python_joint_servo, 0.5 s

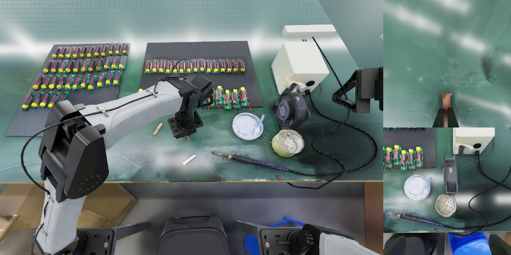R joints -12 78 99 -84 -6 -10, 279 -352 304, 46 0 -89, -1 -100 0, 92. L joints -42 135 111 -65 0 -64, 339 3 14, 0 0 -100, 38 -93 0, 6. Camera 85 -27 573, 44 2 -90, 0 -100 -2
right.servo_j([-0.205, 1.360, 1.721, -1.460, -0.097, -0.178])
right.gripper.move(0.092)
left.servo_j([-0.738, 2.364, 1.935, -1.137, -0.003, -1.125])
left.gripper.move(0.006)

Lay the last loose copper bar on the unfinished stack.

left.servo_j([-0.587, 2.178, 1.843, -1.231, -0.008, -0.356])
left.gripper.move(0.000)
